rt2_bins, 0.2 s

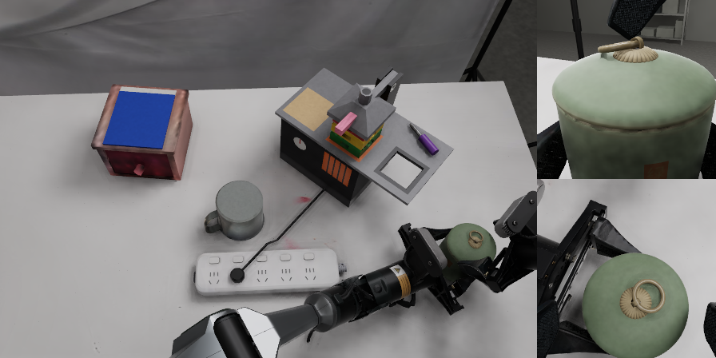R 313 -350 107, 42 42 -80, 69 -72 -2, 98. L 323 -336 43, 38 -91 -14, -92 -38 0, 81. Camera 8 6 847, 51 -1 -86, -2 -100 0

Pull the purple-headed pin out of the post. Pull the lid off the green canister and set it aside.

0 132 131 121 128 128 128 0 128 128 128 128 128 128 153
